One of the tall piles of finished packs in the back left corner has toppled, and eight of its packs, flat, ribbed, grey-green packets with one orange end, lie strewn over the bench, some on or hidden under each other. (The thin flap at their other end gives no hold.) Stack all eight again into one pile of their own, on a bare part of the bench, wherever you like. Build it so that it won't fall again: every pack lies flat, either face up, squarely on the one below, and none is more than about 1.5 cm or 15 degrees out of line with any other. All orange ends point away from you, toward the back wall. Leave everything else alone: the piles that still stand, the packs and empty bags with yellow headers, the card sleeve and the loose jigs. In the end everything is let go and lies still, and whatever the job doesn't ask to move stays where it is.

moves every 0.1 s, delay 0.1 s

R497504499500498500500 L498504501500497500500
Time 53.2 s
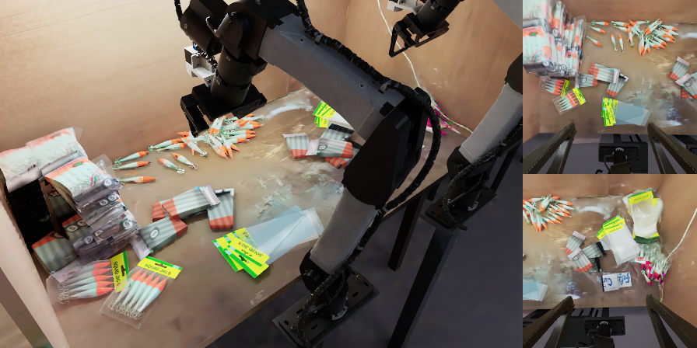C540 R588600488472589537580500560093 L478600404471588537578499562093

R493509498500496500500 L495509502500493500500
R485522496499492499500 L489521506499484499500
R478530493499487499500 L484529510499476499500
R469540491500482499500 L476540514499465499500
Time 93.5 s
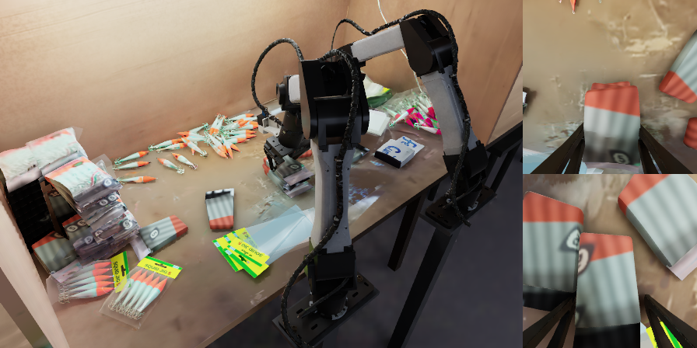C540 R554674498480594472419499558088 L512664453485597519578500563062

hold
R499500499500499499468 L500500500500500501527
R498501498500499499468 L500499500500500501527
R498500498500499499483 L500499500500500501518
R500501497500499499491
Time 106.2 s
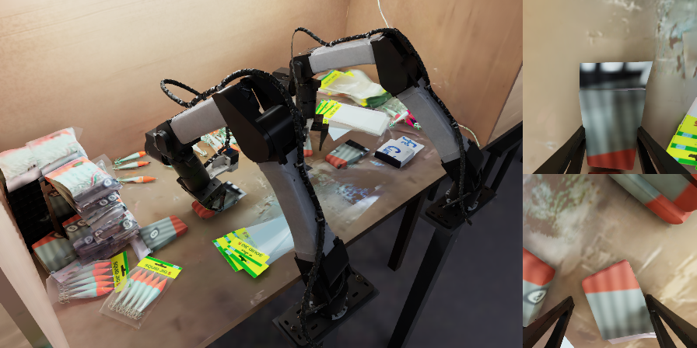C540 R530674486500598481402504520093 L469672425524594523569500428059

R490502507502500504500 L499508500
R490499506502500504500 L499505500
R491499506502500503500 L499504500
R492499505502500503500 L499504499
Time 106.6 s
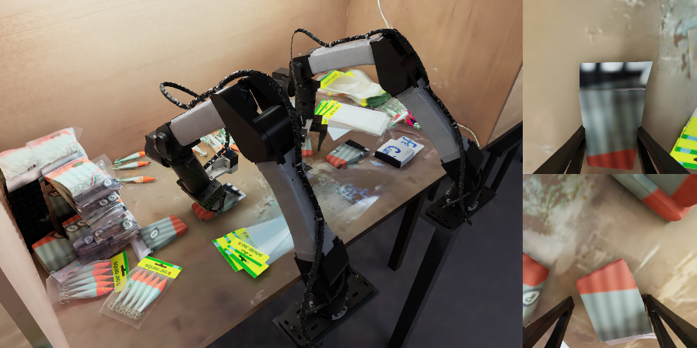C540 R530675486499598481402503520093 L469673425524594522569499428059

R492499505502500503500 L499504499
R493499504502500503500 L499504499
R494499503 L500503499
R496499502
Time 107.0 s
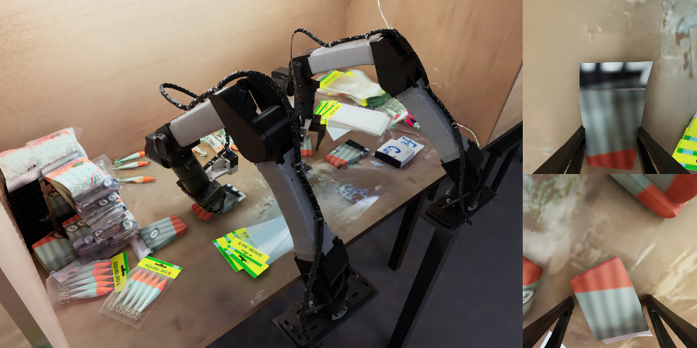C540 R528675487497598483402501520093 L468673425524594522569499427059

R498499501
hold
hold
hold
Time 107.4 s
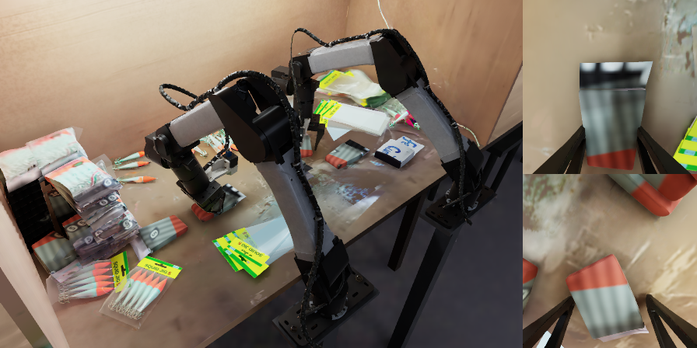C540 R527674488496599483402500520093 L468673425524594522569500427059

R499500497499500499460 L501501499500500499530
R498500496499500499460 L501500499500500499530
R499500496499500499478 L501500499500500499520
R502501496499500499492
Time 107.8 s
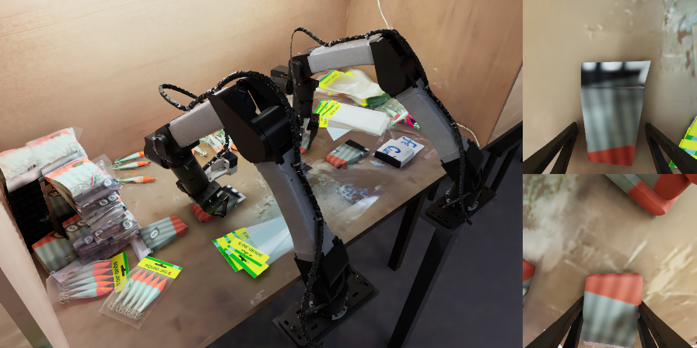C540 R527674488496599484402499520060 L468673425524594522569500427088

R503497496499500499492 L502491500
R503494496499500499492 L502483500
R503485496 L502480500
R503476496 L500478502
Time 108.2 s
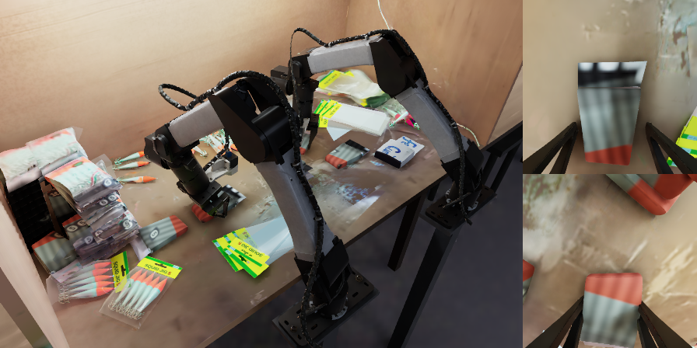C540 R527674488496599483402499520060 L469673425526594521569497427088

R502462496 L499471502
R503452496500500499490 L498464502
R505445492500504499490 L491460497500501504500
R508443489500507499490 L485459492499501506500
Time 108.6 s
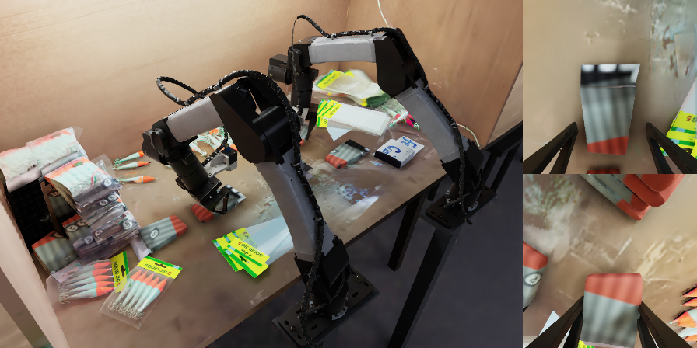C540 R525665489494599485402497520060 L469669425527594520569496427088

R509451482499516498490 L471469478495503510496
R507454478500523499490 L460480467491505513500
R503463474500533500490 L454489460488506515494
R500473472500541500490 L453497460487507515500
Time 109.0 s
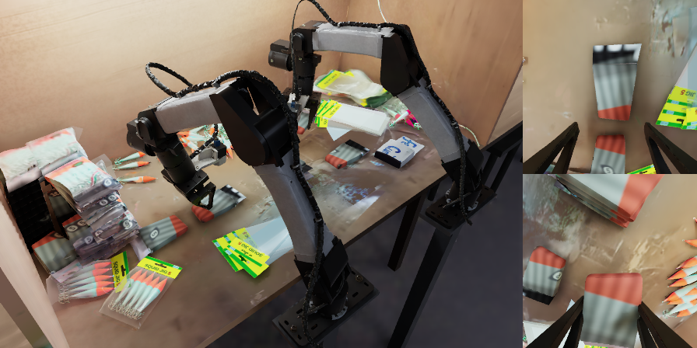C540 R526654486493599485406498534060 L459662420519596518568500427084

R498483473500546500490 L464503468488506512500
R493488477501549502490 L474505476489506509500
R491488480502551503490 L485501486492504506500
R490485482503552504490 L489497494495503505500
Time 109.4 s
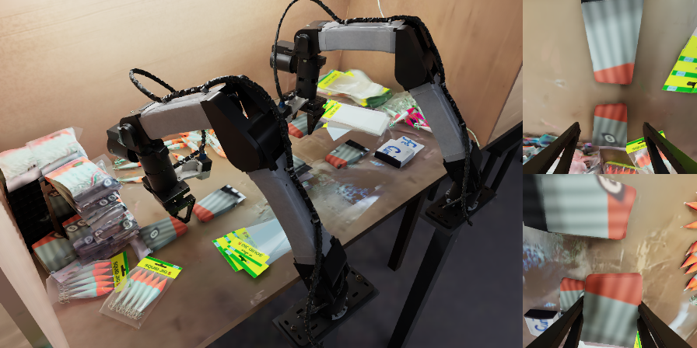C540 R526653476492599487431504572060 L449664410510599507564499423082

R489484483504552504490 L492496497497502504500
R489484483504553504490 L493496498498501503500
R490485483503553504490 L494497498498501503500
R491486483503553505490 L494497498498500503500
